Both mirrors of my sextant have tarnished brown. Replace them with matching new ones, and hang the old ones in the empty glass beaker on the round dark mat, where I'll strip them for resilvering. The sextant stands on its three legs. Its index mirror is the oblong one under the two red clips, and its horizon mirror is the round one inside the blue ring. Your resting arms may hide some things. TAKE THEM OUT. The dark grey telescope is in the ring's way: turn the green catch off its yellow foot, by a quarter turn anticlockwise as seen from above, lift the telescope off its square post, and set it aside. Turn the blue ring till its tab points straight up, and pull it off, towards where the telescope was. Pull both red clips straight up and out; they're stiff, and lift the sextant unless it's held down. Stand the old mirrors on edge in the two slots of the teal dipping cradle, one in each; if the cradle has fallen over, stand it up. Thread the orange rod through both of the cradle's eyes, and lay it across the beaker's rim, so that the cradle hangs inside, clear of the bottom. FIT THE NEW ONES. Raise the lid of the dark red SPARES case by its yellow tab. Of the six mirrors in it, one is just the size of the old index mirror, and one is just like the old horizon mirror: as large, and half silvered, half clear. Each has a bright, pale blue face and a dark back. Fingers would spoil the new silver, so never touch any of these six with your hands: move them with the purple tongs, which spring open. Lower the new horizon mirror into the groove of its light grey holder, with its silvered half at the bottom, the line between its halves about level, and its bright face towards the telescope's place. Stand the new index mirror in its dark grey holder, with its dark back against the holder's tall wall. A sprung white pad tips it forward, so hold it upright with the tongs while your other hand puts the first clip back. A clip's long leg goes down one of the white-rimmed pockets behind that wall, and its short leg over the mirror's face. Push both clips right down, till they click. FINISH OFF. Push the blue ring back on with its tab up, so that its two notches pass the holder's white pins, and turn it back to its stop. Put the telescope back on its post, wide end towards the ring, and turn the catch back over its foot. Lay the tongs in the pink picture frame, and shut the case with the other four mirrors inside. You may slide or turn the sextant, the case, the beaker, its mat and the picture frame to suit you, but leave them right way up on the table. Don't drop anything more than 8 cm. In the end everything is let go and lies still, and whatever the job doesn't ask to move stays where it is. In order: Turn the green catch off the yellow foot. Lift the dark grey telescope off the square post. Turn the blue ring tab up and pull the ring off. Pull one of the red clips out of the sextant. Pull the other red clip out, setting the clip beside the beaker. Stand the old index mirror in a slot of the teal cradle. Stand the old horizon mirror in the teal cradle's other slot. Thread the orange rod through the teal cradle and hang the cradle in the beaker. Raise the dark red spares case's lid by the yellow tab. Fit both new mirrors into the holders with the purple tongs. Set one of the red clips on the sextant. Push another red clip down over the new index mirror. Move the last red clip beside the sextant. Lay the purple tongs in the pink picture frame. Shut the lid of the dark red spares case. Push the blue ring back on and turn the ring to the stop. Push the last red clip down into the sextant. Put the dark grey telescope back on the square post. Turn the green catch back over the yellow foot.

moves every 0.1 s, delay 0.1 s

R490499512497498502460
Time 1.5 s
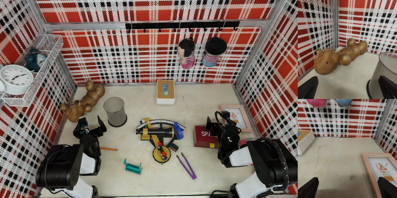C550 R594693381512522597599495489094 L428685376466504594594492534093

R480499524495495505460
R464495539491492508460
R452495546488490511468
R443499543483489512477
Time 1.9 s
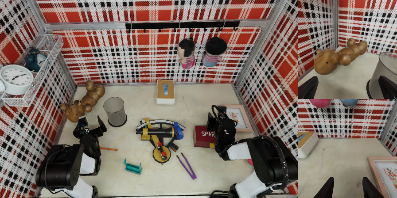C550 R588690389507526596600499494039 L428685376466504594594492534094

R440504537479489512493
R437508527476489512500
R435509521474490511500
R432509512473491511500
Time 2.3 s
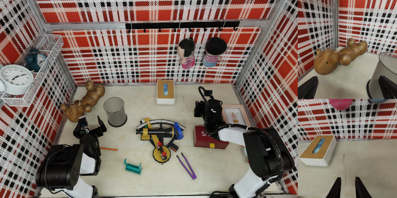C550 R569685404491538592599510506024 L428685376466504594594492534094

R430508505472491510500
R430508495471492509500
R431508488470493508500
R432509478469494506500
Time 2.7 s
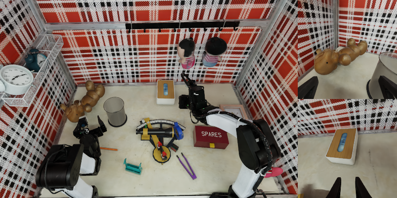C550 R545683409476555580597522513024 L428685376466504594594492534094

R433511471468494505500
R437514461468495503500
R440516455467496502500
R446519448467497500500
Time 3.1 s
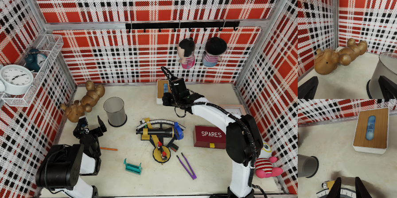C550 R522681404466571561594532515024 L428685376466504594594492534094

R449520444468498498500
R457525441470499496500
R462527441471500495500
R475530451476501495500
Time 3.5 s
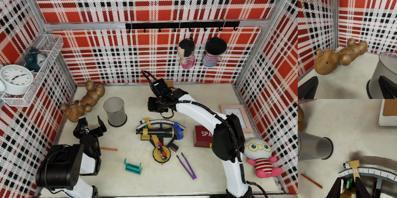C550 R504685389463584539593536511024 L428685376466504594594492534094

R485531462482502495500
R496523476488502496500
R500514487493502497500
R501510492495501498500
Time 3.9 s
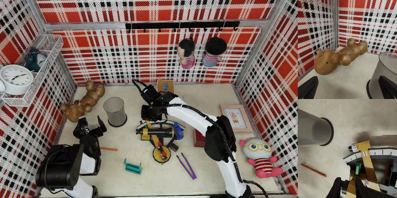C550 R498691379466590525594534505024 L428685376466504594594492534094

R500509494496501498500
R500509494497500498500
R500509495497500497500
R500508495497500498500
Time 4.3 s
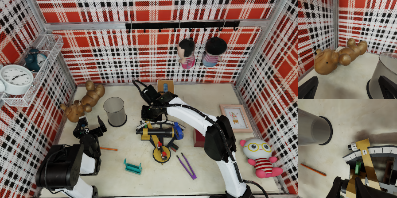C550 R498692379466591524594534503024 L428685376466504594594492534094

R500505496
R499500498
R498496500
R498496501
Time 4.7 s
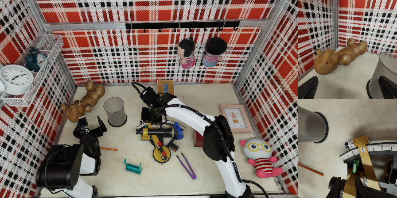C550 R499694377468592521595532502024 L428685376466504594594492534094

R499496501
R499496502
R499496502
R499496501
R499497501
hold
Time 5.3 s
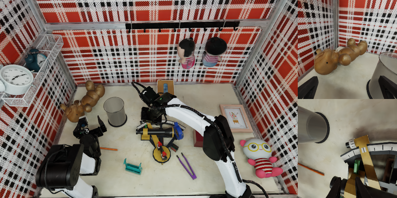C550 R498694377468592522595533502024 L428685376466504594594492534094

hold
R499507500497500496500
R499516500493501493500
R499531499491502491500
R504547495488502488500
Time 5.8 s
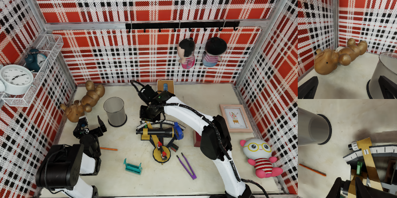C550 R496693379468592521595532502024 L428685376466504594594492534094

R508549491489501489500
R507540493493501493500
R506523495497501496500
R504513497
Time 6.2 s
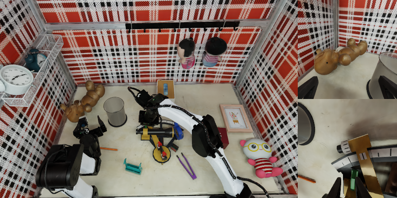C550 R497706378477596513597524498024 L428685376466504594594492534094

R502506499
R502505499
R503506498
R503505498
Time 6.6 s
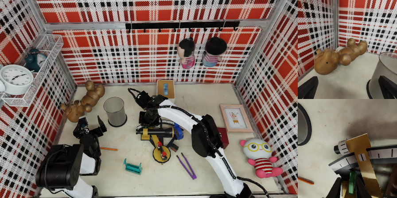C550 R497707378477596512597524498024 L428685376466504594594492534094

R502502499
hold
R501499501
R502499501
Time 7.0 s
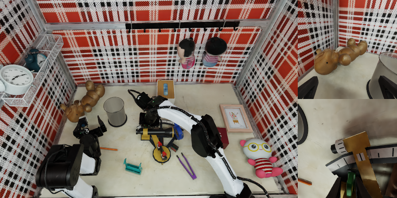C550 R497709377478597512597523498024 L428685376466504594594492534094

R501499501
R501498500
R501498500
R500498500
